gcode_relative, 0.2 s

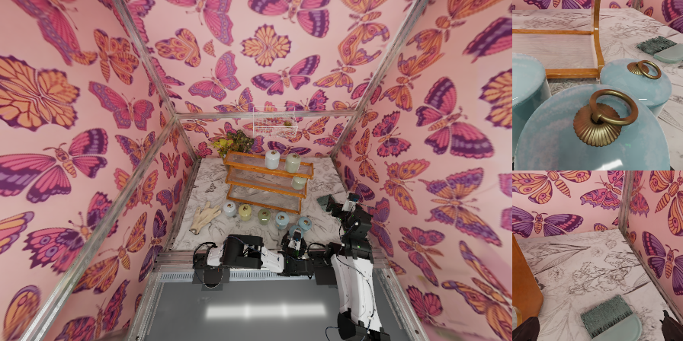R 225 -354 226, 94 -20 -26, -21 -98 0, 94. L 103 -134 60, 88 -35 -31, -36 -93 4, 75. Camera -114 70 893, 63 0 -77, -1 -100 -1

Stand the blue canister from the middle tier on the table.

T2 G91 G1 X0.1 Y0.6 Z-2.6 A0.1 B0.0 C-0.2 S58.8
